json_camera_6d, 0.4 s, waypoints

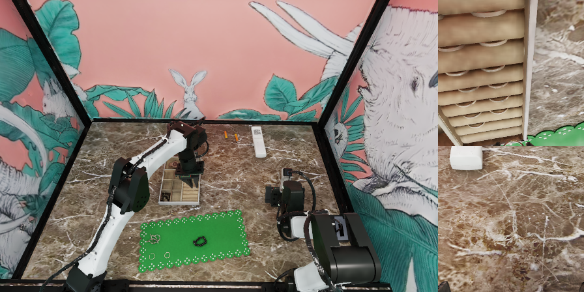R 244 161 938, 10 -30 95, 99 2 -10, 91. L -95 150 937, 13 81 56, 99 -9 -11, 18. Camera 884, 2 -63 -78
{"right": {"position": [0.244, 0.161, 0.938], "rotation": [-0.011, -0.955, -0.298, 0.995, 0.020, -0.100], "gripper": 0.091}, "left": {"position": [-0.095, 0.150, 0.937], "rotation": [0.044, -0.573, 0.818, 0.990, -0.085, -0.113], "gripper": 0.018}}

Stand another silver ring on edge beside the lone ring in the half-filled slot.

{"right": {"position": [0.244, 0.161, 0.938], "rotation": [-0.011, -0.954, -0.298, 0.995, 0.020, -0.100], "gripper": 0.091}, "left": {"position": [-0.100, 0.157, 0.940], "rotation": [0.036, -0.558, 0.829, 0.994, -0.068, -0.088], "gripper": 0.014}}
